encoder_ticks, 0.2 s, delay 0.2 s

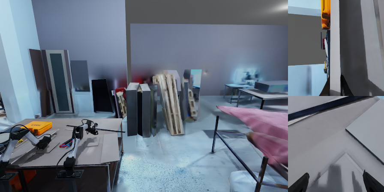R joints 2 146 130 -35 19 28, 641 -345 92, 60 -30 -74, -52 -85 -8, 88. L joints -23 126 61 21 -72 43, 453 291 71, 58 79 -21, -5 -22 -97, 13. Camera -1054 -956 1041, 97 -4 -24, -4 -100 0
2065,3713,3531,1646,2264,2371,88,1782,3481,2741,2287,1228,2536,13

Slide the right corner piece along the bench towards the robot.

2056,3813,3595,1667,2343,2374,91,1780,3477,2741,2286,1216,2533,0
